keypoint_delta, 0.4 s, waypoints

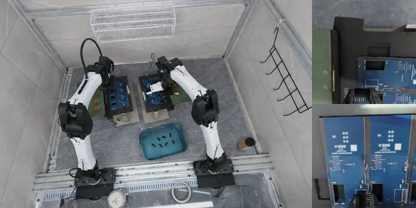R 21 843 504, -23 97 -8, -22 2 98, 13. L -289 834 559, -12 94 31, 97 4 25, 19. Camera 973, -1 88 47, 100 1 0

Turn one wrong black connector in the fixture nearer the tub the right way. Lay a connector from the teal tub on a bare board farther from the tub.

R500496500498500507501499493 L502502505501496507514499511
